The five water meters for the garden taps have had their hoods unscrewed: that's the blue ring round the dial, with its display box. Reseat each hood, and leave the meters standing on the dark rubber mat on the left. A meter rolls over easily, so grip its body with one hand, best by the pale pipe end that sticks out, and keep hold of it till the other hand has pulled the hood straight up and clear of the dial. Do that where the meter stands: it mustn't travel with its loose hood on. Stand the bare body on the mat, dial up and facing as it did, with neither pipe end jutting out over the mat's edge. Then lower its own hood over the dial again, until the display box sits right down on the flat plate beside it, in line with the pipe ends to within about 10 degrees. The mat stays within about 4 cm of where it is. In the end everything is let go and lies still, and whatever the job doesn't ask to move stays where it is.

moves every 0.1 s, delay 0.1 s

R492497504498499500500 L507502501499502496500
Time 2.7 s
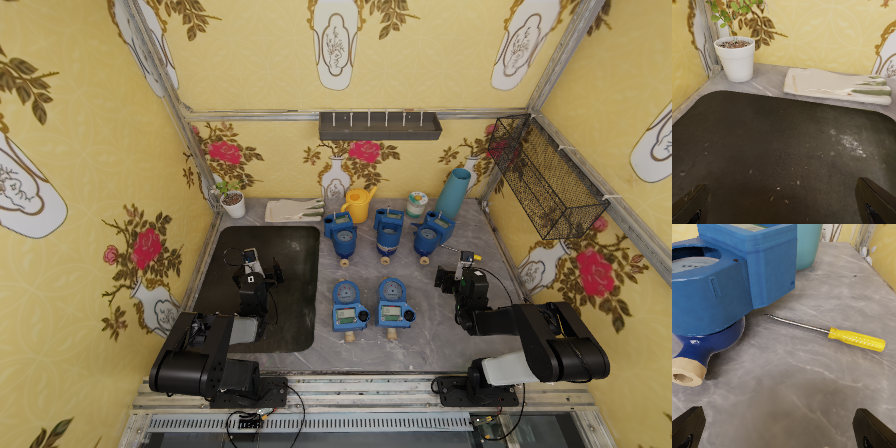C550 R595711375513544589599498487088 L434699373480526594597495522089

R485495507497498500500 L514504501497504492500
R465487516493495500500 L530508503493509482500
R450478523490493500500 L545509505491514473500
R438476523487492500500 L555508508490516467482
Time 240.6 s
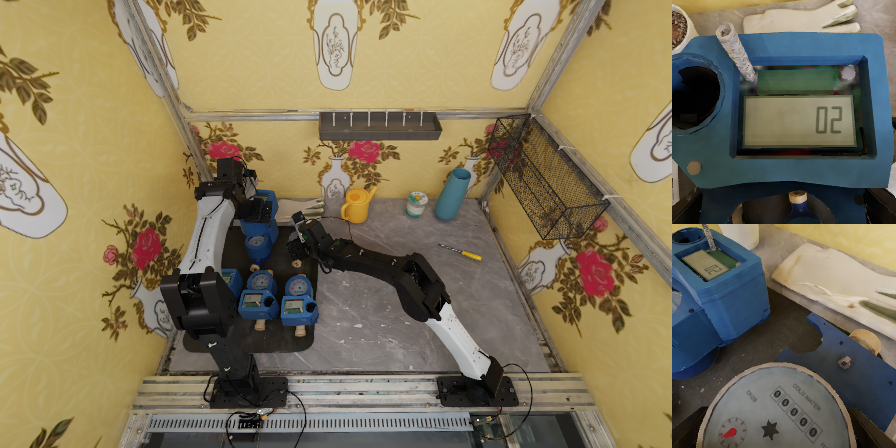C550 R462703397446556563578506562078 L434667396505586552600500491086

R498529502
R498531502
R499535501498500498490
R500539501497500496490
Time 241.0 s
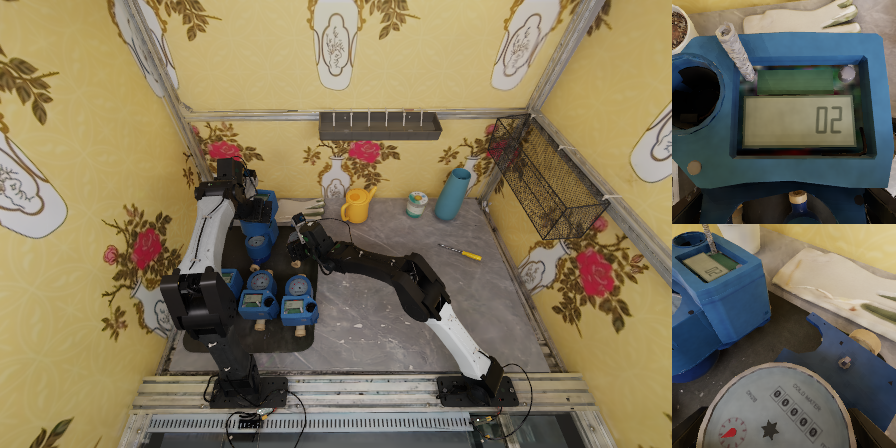C550 R462703398444553564578507562078 L434667396505585552600500491086

R501539500497500496490
R501540500497500496490
R501540500496500496514
R501540500496500495511
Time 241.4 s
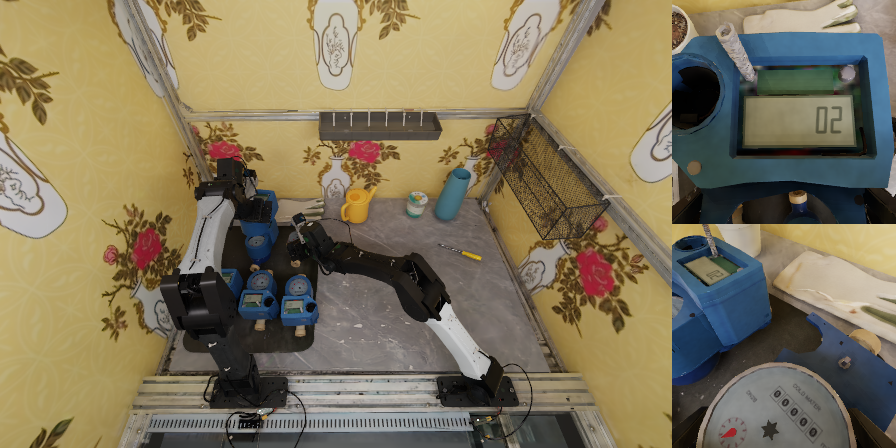C550 R461703398444552564578507562078 L434667396505585552600500491086

R501539500496500495509
R509560494490500488500
R514582490486500482500
R515587489484500480500
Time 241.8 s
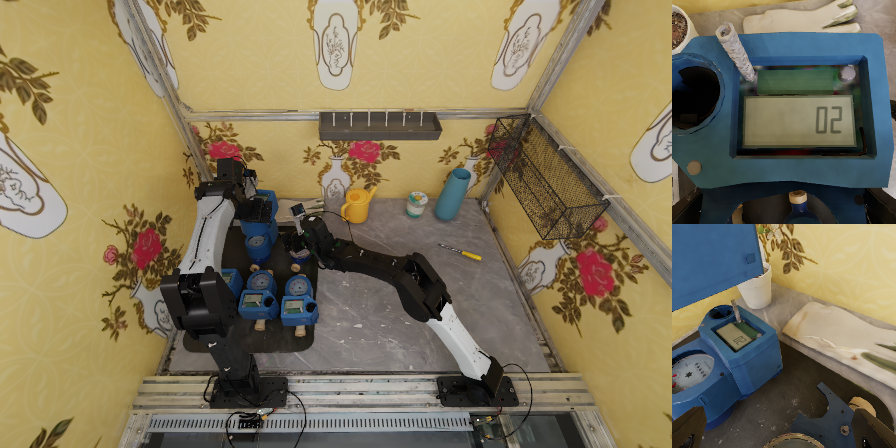C550 R457690401438536569577511563087 L434667396505585552600500491086

R515584489484500480500
R514578489485500481500
R515564488487500483500
R516546487489500486500
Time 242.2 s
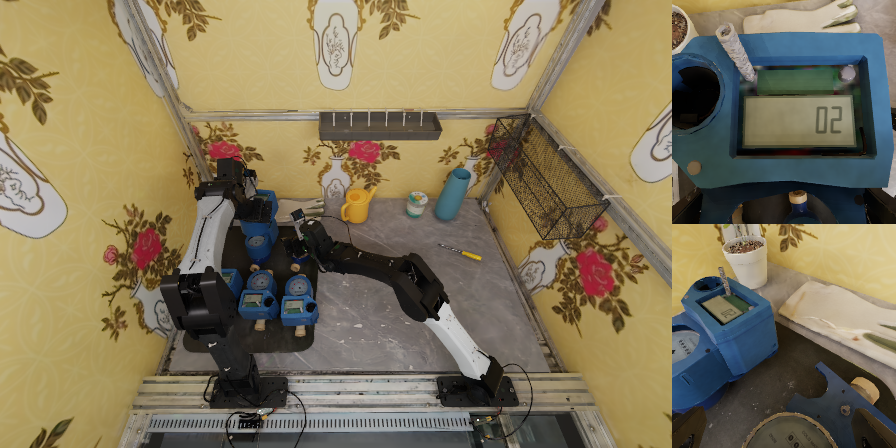C550 R458699400440543567577510563087 L434667396505585552600500491086

R518532484491500488500
R520521481491500489500
R522504478493500491500
R521485478495500494500
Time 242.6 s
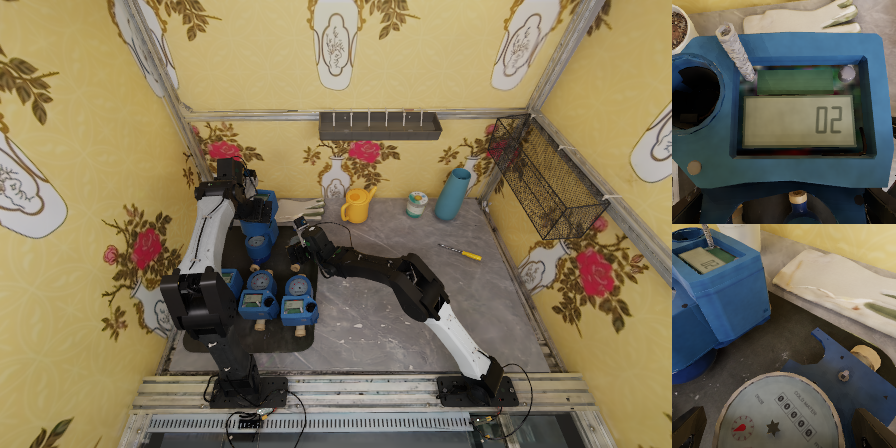C550 R461706398443550565578508562087 L434667396505585552600500491086

R523478476496500495500
R525482475496500495500
R534489470495500493500
R540494466495500493500
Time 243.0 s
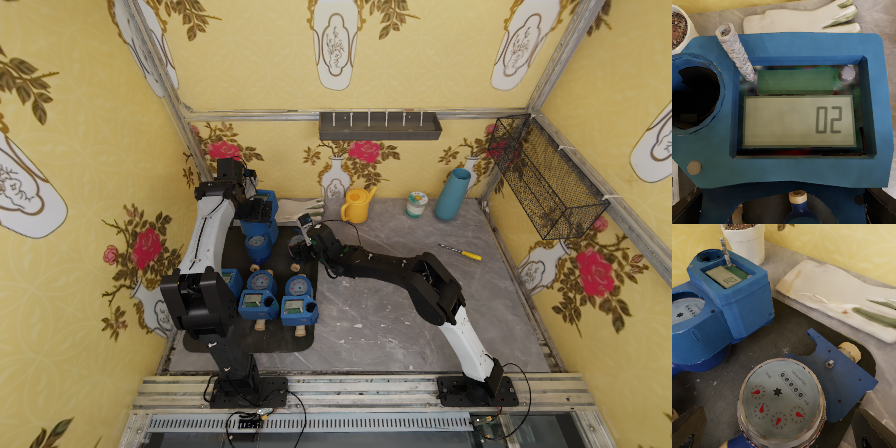C550 R467696392442549565577508563087 L434667396505585552600500491086

R545491462495500493500 L512508503
R546484461496500495500 L525517507501500501490
R542482464497500496500 L542530512
R540484467497501496500 L557541514500500502490
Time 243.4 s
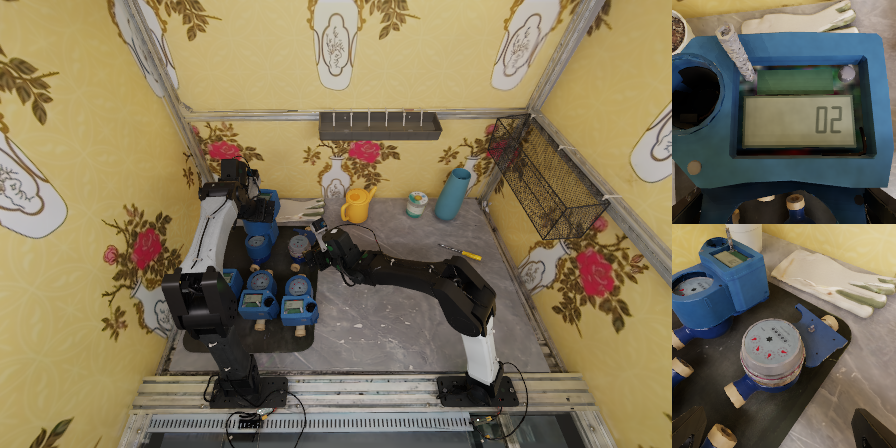C550 R480690381443551564577507563087 L437669397504585553600501490086

R532493473496501495500 L557542516
R528503477495501494500 L550541519503496502490
R520513484494500493500 L535533517503494502490
R515520488493500492500 L525525515504493502490
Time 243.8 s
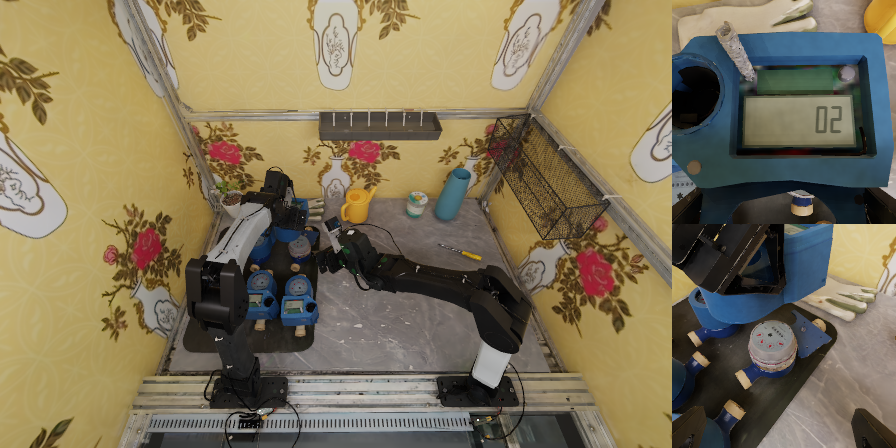C550 R488680375441547566577508563087 L459682401508586551599501484086

R510521491493500492500 L510513511504493502490
R510522492493500492500 L500507506503494502490
R510522492493500492500 L495504502501495502490
R510522492493500492500 L494505500500497502490
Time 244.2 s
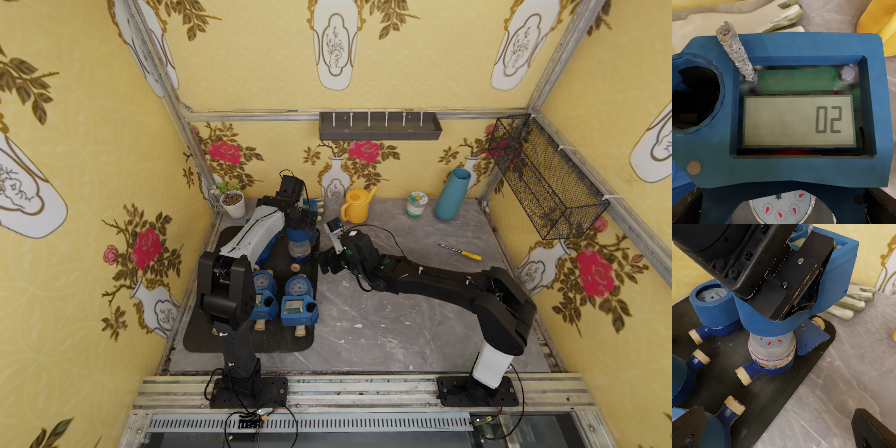C550 R489680374442548566577508563087 L465686404506584554599501487086

R509520492493500492500 L495506498499497502490
R508517493494500493500 L495506498499498503490
R506512495496500495500 L495506498499498502490
R504507496497500497500 L497505498
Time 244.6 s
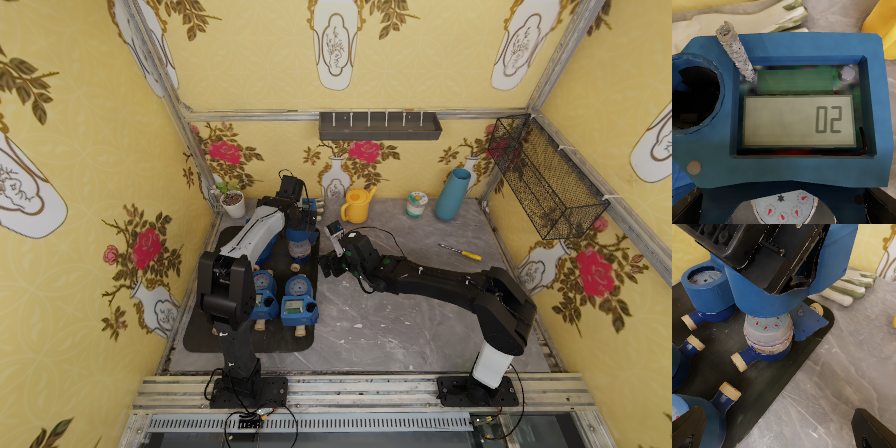C550 R491684373444553564578506563087 L464686404504584555599502489086

R502503498 L498503499
hold
hold
R499497500
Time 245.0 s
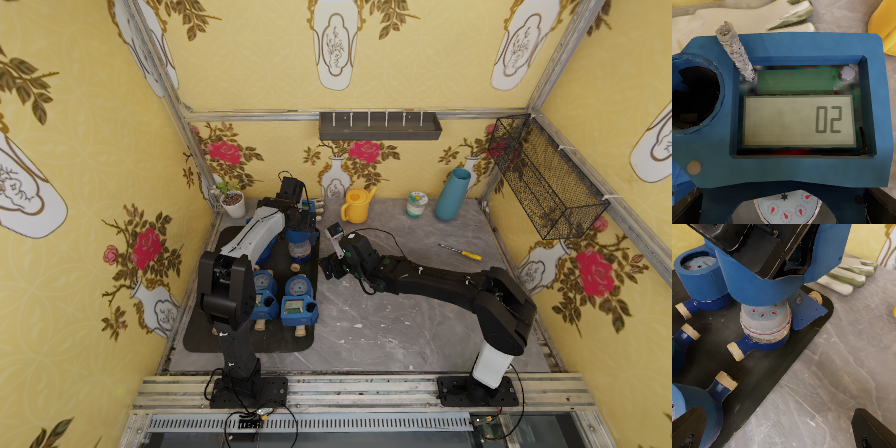C550 R492686372446556563578506562087 L464687404503584554599503490086

R499497500
R499497500
R498498500
R498499500
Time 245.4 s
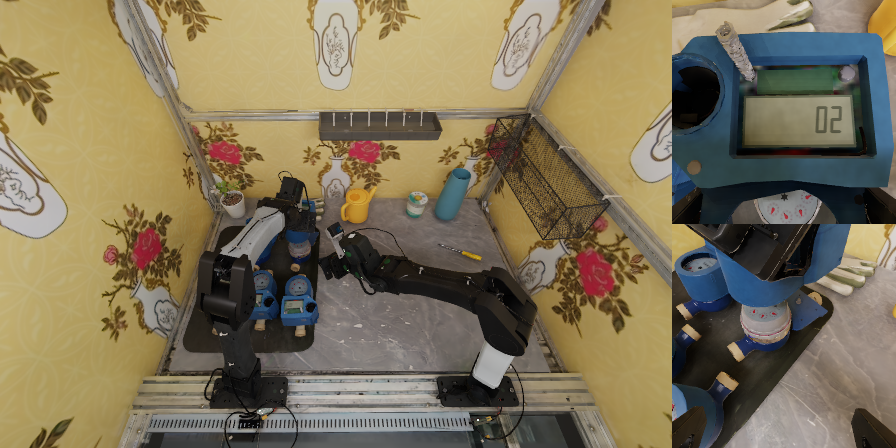C550 R492686372446556563578506562087 L464687404503584554599503490086

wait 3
L501502499
L501503499501502500490
L502509498502504499490
L503512496504506499490
L504509497504506499490
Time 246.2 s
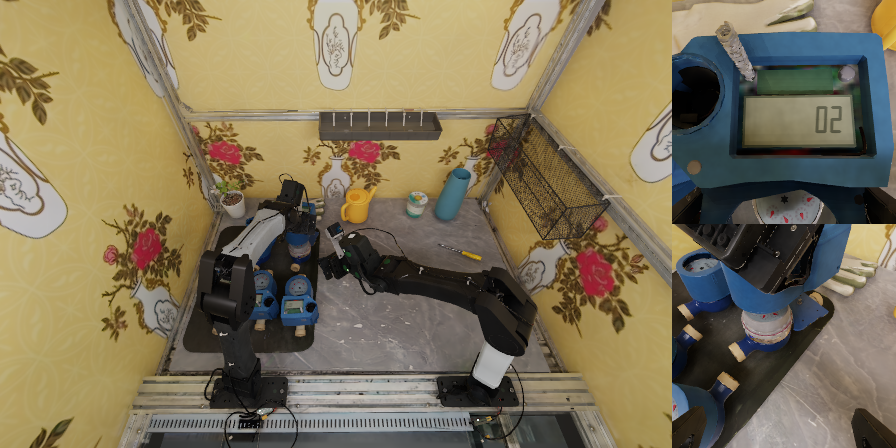C550 R491686372445556563578506562087 L464690404503584554599503490086

L504501500505505498490
L505490505507504497490
L504489505507503497490
L503492502505503498490
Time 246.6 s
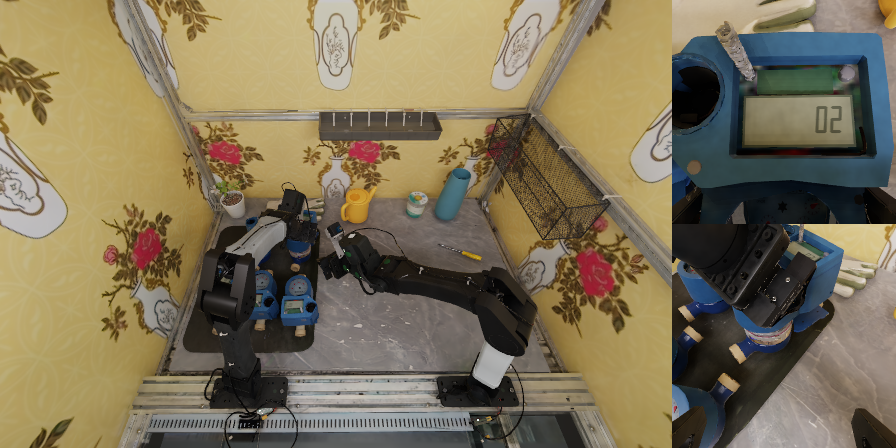C550 R491685372445555563578506562087 L464698402504585553599504487086

L502494501504503498490
L502494500504502498490
L503494500504502498490
L502494500503502498490
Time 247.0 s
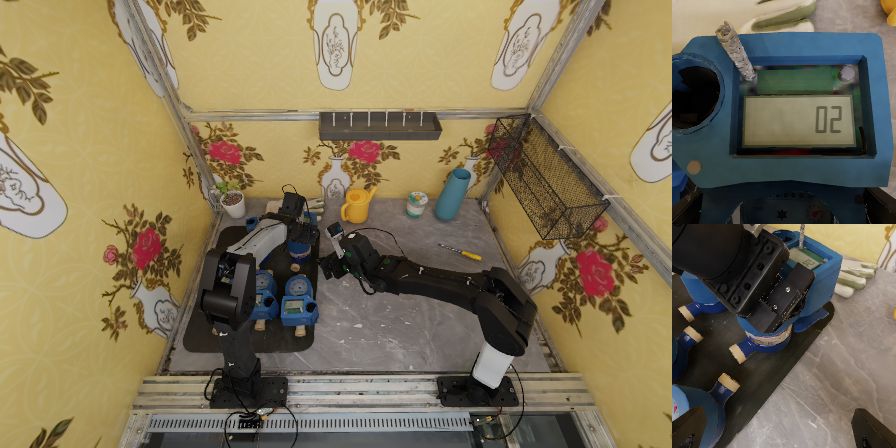C550 R491685372445555563578506562087 L464700402504584554599504486086

L503493501504502498490
L503492501504502498490
L503493500503502498490
L503492500503502498490
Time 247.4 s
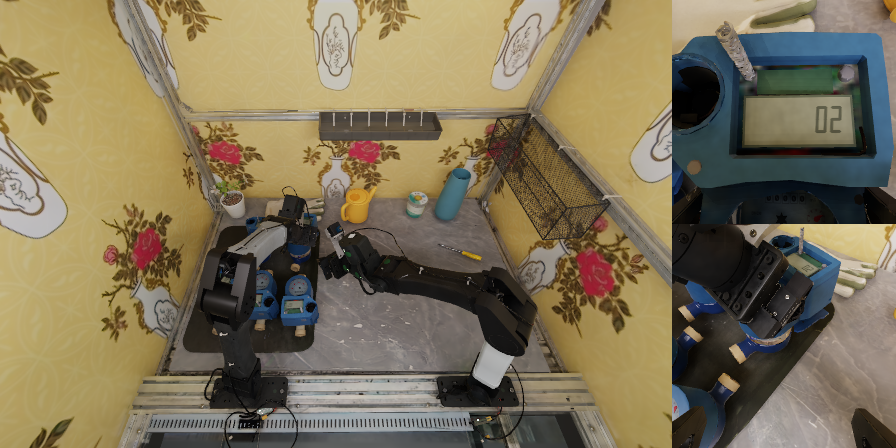C550 R491685372445555563578506562087 L464702402504584554599504486086

L503492500502502498490
L503492500502502498490
L503491500502502498490
L503491500502502498490
L503492500502502498490
L502492500502502498490
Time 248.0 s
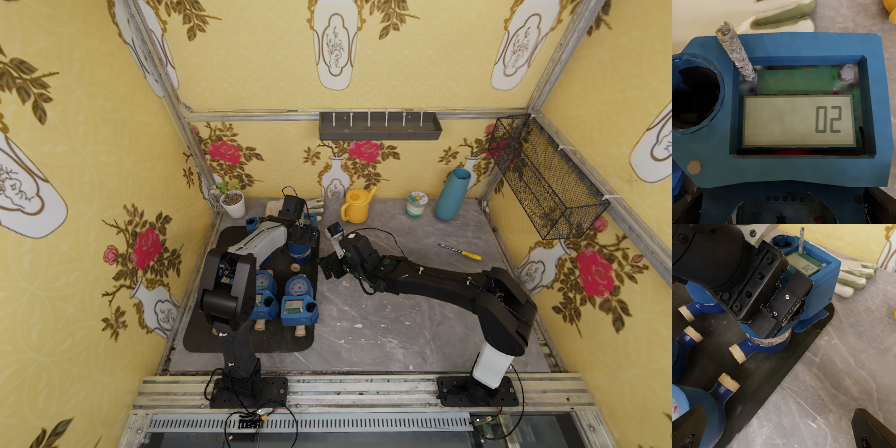C550 R491685372445555563578506562087 L464702402505584555599504486086

L501492500
L500492500
L499492501
L499495501
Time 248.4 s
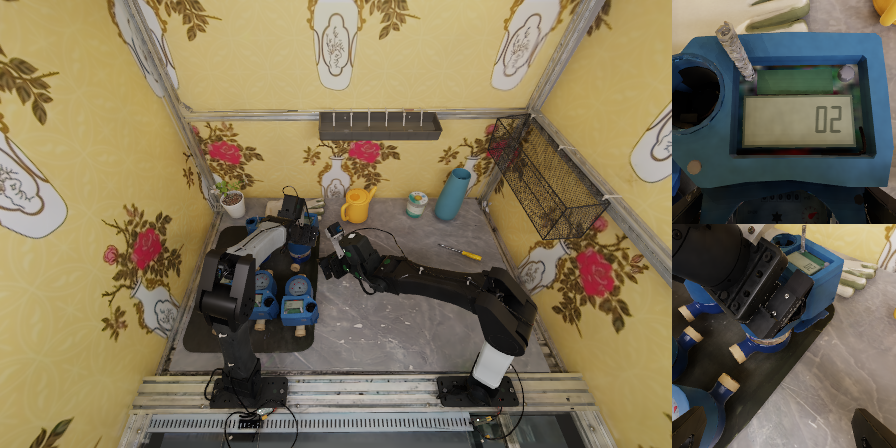C550 R491685372445555563578506562087 L465701402507583555599502484086

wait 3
L500501499
L499501498
L499501498
hold
hold
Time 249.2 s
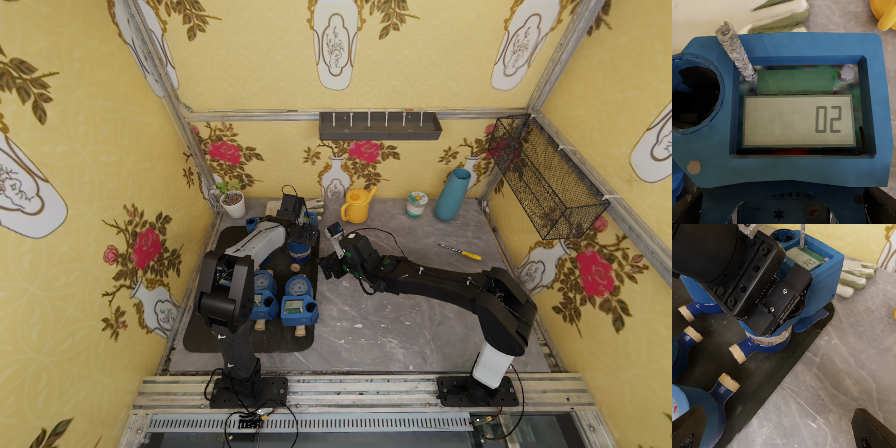C550 R491685372445555563578506562087 L464700402507583556599502485086

hold
hold
hold
hold
hold
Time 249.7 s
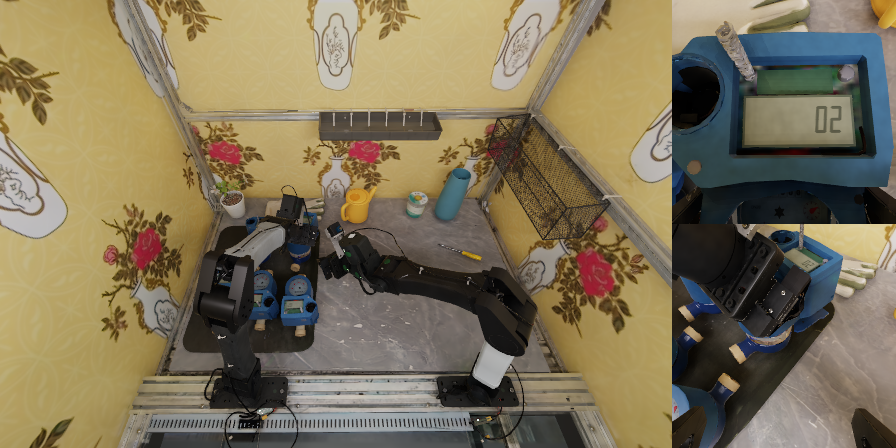C550 R491685372445555563578506562087 L464700402507583556599502485086

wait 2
L500502500
L500503500
L501506500499500501490
L501507501
L501509501498500501490
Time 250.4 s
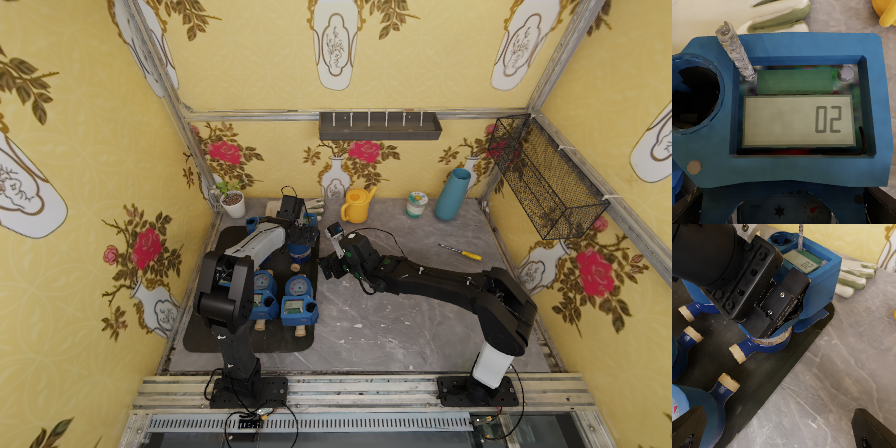C550 R491685372445555563578506562087 L464700401507583556599502485086

L501512500497500501490
L501514500496500501490
L501517500495500501490
L501519500494500500490
L501521500493500500490
L501522500493500500490
L501522501494500500490
L502518501495500500490
L502516501495500500490
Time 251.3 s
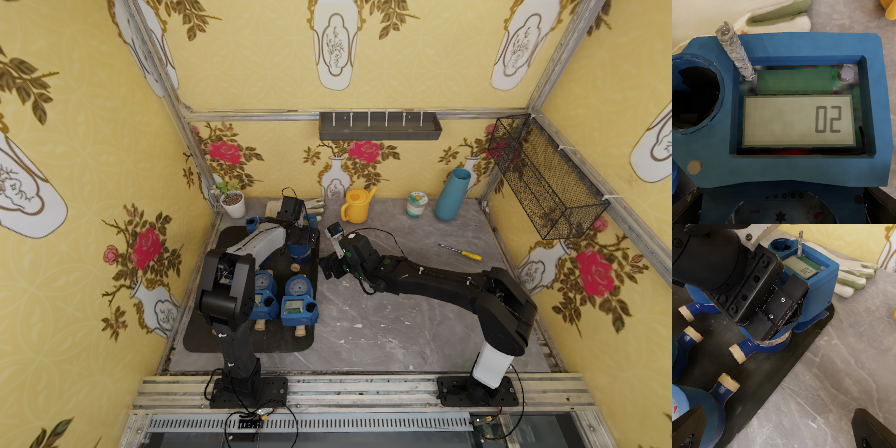C550 R491685372445555563578506562087 L464703401507584554599502485086

L502515501496500500490
L502515501496500500490
L502515501496500500490
L502516501496500500490
L502515501496500500490
L501512500496500500490
hold
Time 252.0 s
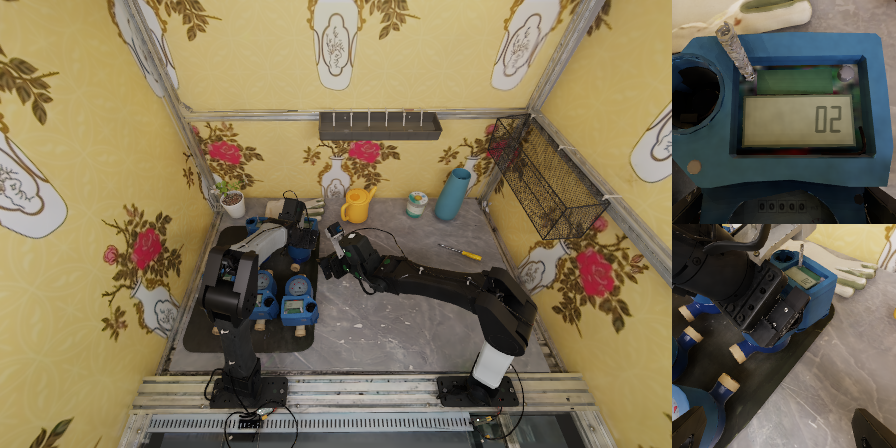C550 R491685372445555563578506562087 L464707402507586551599502484086

L500498499
L500497499
L499497500
L499497500
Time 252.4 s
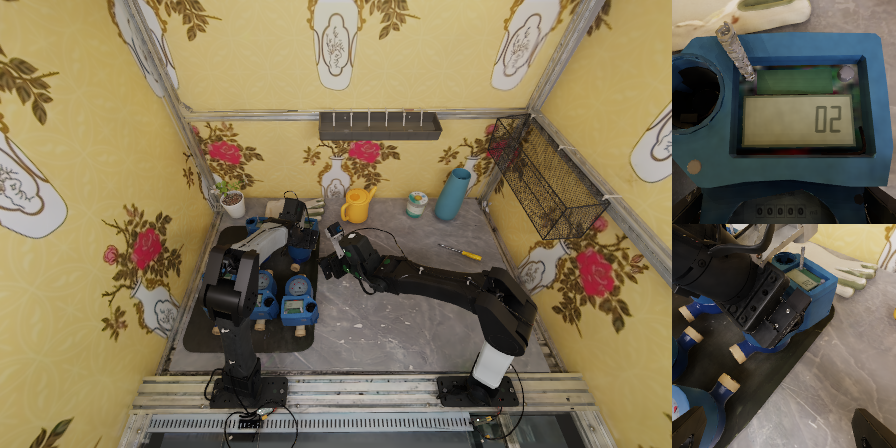C550 R491685372445555563578506562087 L464707402507586551599501484086

L500498500
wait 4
L500500500
L500501500
L500503500
L500503500
L500503500501500500514
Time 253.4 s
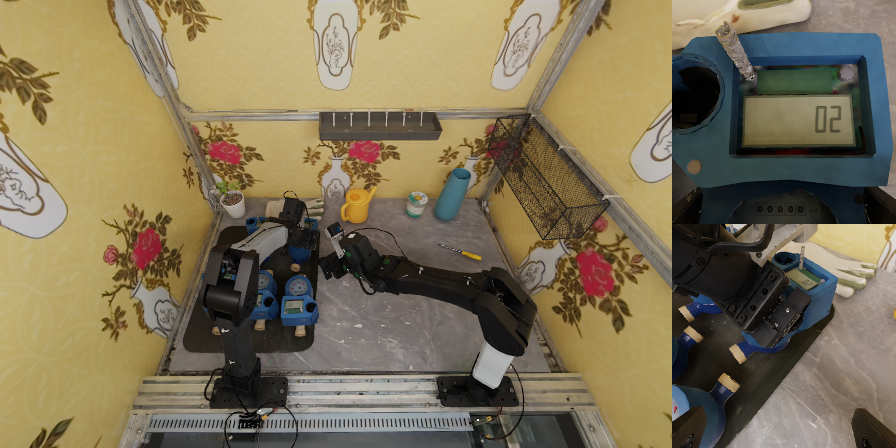C550 R491685372445555563578506562087 L464707401507586550599501484086

L500503500
L500503500
L499505497
L499507495
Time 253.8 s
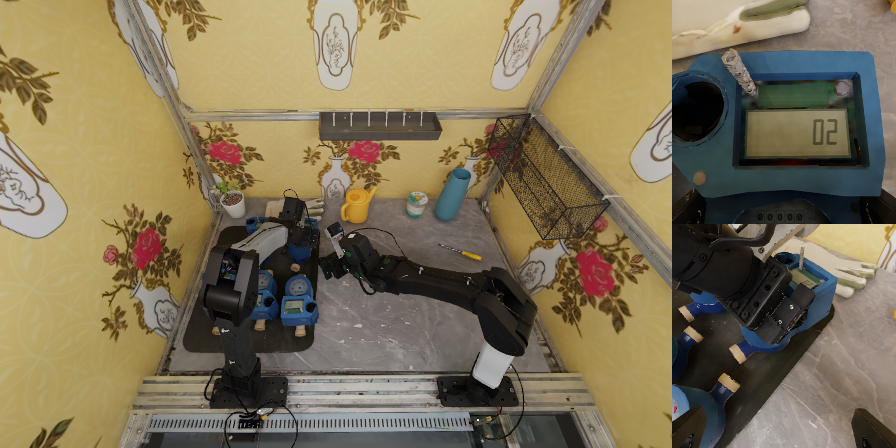C550 R491685372445555563578506562087 L465706403508585553599501484088

L499508494497500501500
L499504493497500501500
L499501494497500501500
L499494493497500501500
L499487493
L500475494
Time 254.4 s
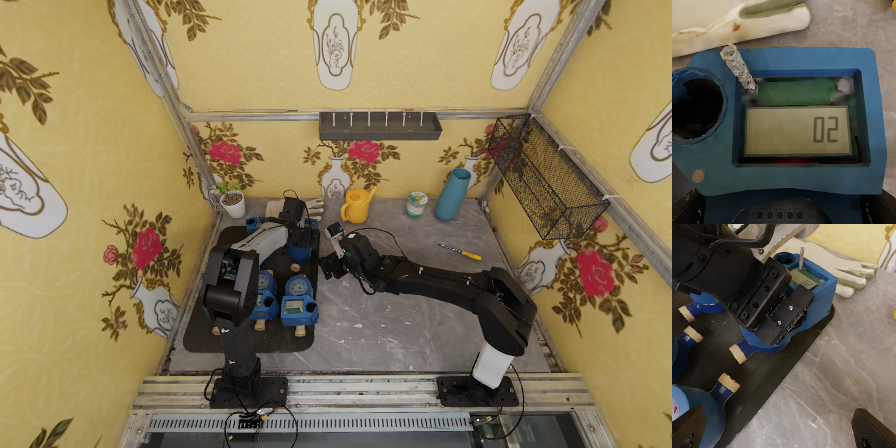C550 R491685372445555563578506562087 L464707402507585551599501484088

L500463496
L500453495
L500450493
L499459491
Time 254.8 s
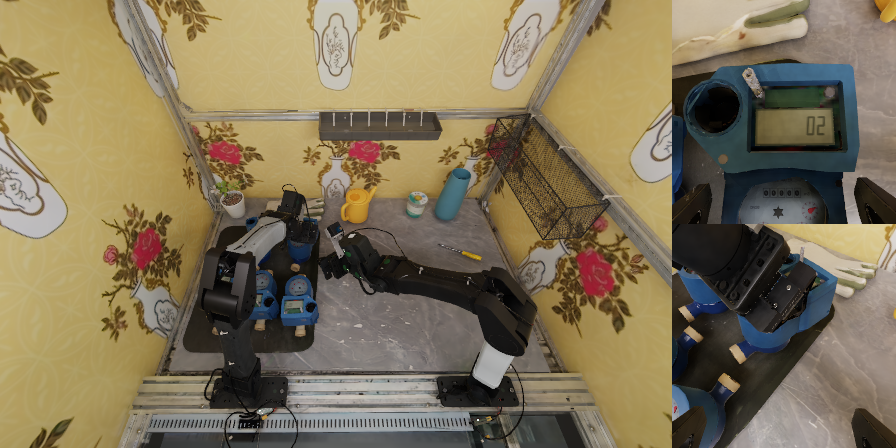C550 R491685372445555563578506562087 L464698402507585552599501484088

L499468490
L499488488497501501500
L499502489497501501500
L499510490
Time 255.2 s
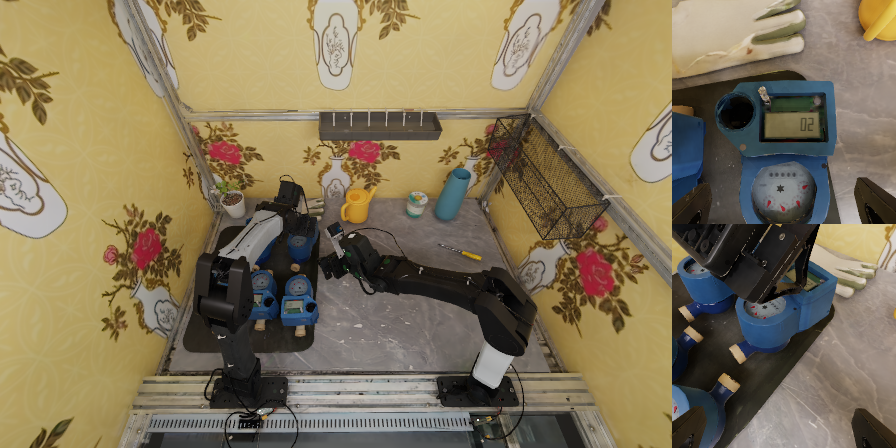C550 R491685372445555563578506562087 L464690401507585552599501484088

L499516490
L500510494
L501501498
L502493501
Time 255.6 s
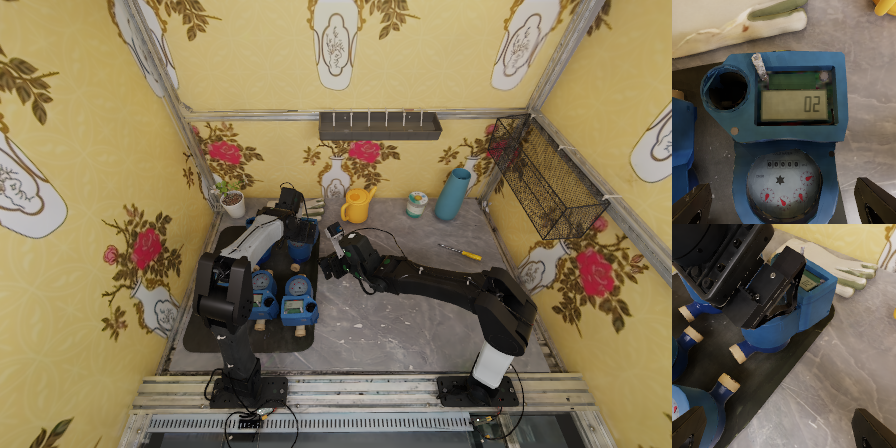C550 R491685372445555563578506562087 L464695398507587549599501484088

L502493501
L501494499
L501495499
L501497499
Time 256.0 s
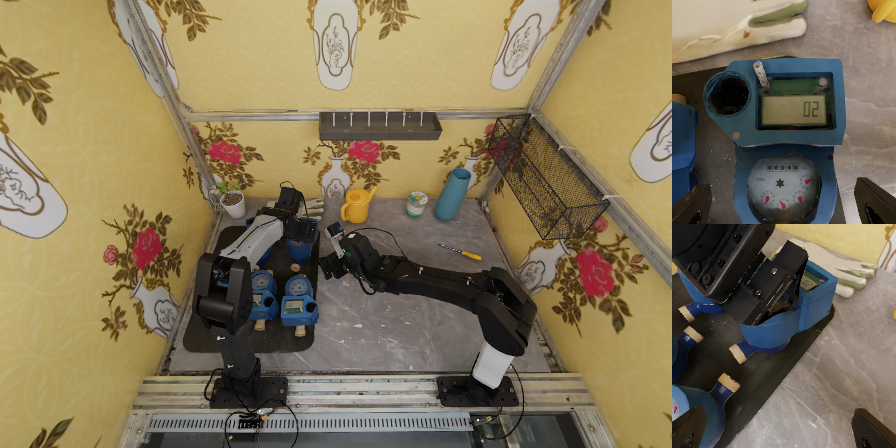C550 R491685372445555563578506562087 L464694399507586550599501484088

hold
L501502499
L500502499
L500502499
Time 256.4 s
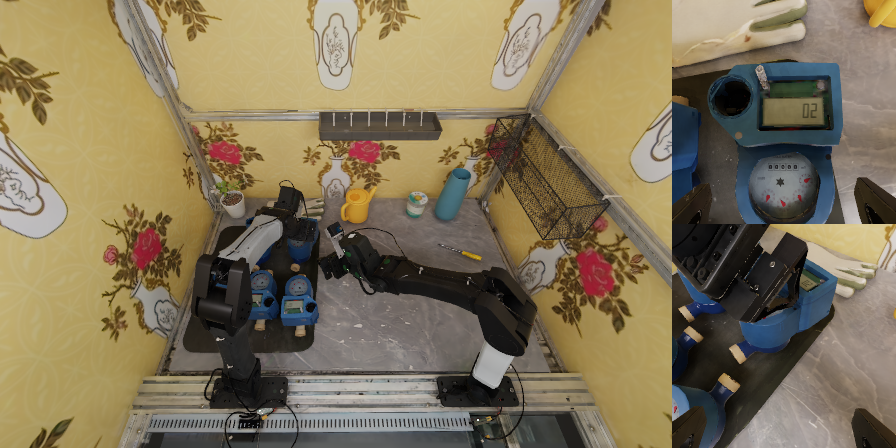C550 R491685372445555563578506562087 L464693399507586551599501484088

L500502499
L500502499
L500502499
hold
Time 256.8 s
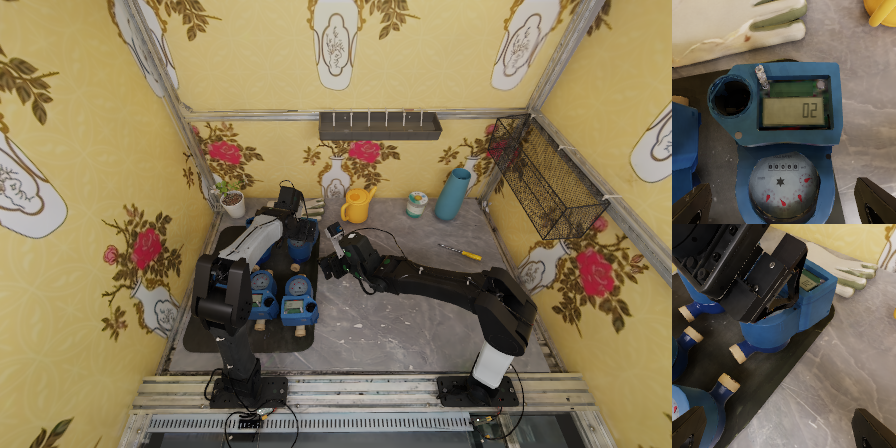C550 R491685372445555563578506562087 L464693399507586551599501484088

hold
hold
hold
hold
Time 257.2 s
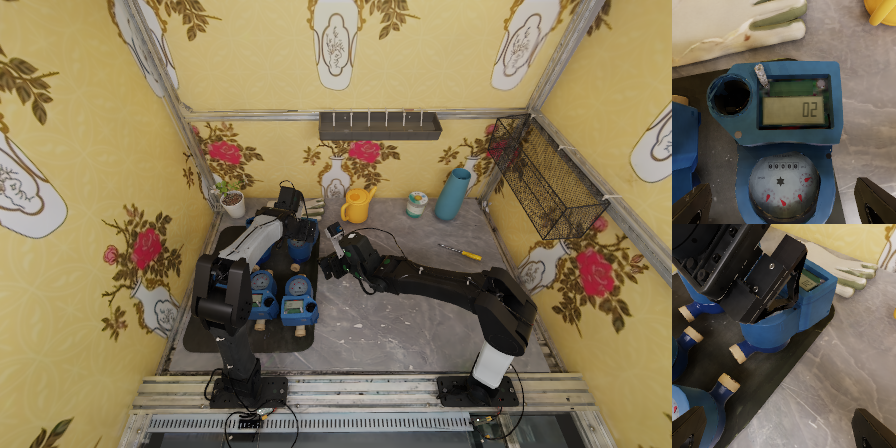C550 R491685372445555563578506562087 L464693399507586551599501484088

hold
hold
hold
hold
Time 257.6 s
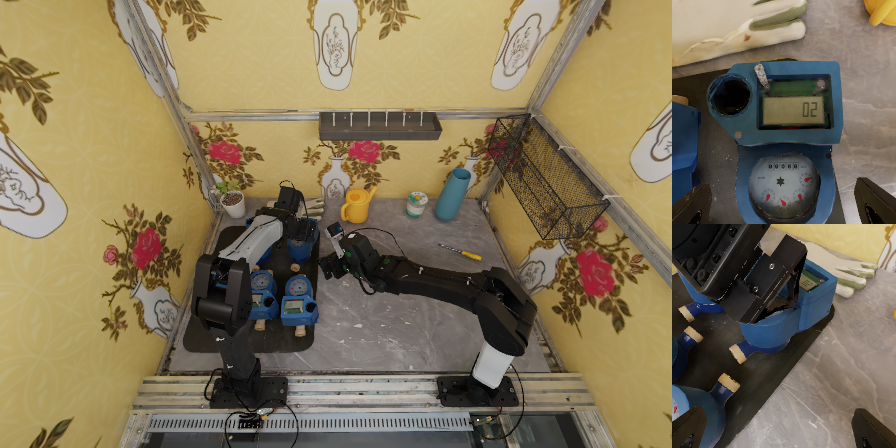C550 R491685372445555563578506562087 L464693399507586551599501484088

done
